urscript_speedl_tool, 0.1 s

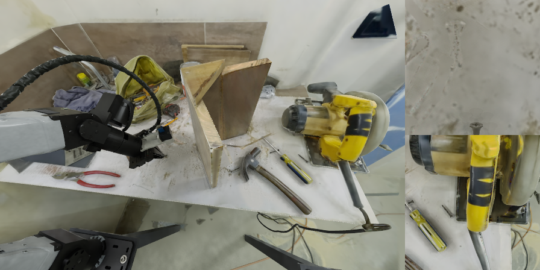R 384 143 125, 4 89 46, 99 1 -11, 93. L -165 399 176, 46 88 10, 27 -3 -96, 2. Camera 457, -5 84 54, 100 6 0

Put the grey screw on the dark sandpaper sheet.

speedl(in_tool([0.000, 0.000, 0.000, 0.00, 0.00, 0.00]), a=5) # right
rq_move(0) # right
speedl(in_tool([0.000, 0.000, 0.000, 0.00, 0.00, 0.00]), a=5) # left
rq_move(255) # left
